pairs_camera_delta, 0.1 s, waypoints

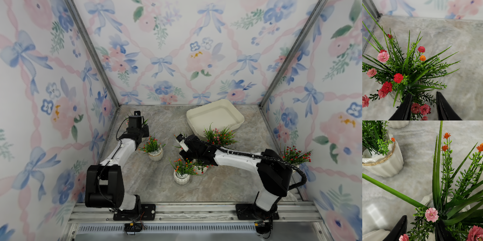R 13 177 866, -49 10 87, 68 -58 45, 34. L -237 48 908, -8 -17 98, 99 -8 7, 35. Camera 884, 0 -62 -78

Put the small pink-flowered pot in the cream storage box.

R: position x=-4 y=+7 z=+13 rotation rx=+1.5 ry=-1.7 rz=+1.1 grip=-1 | L: position x=+0 y=+1 z=+0 rotation rx=+0.1 ry=+0.1 rz=-0.2 grip=-1
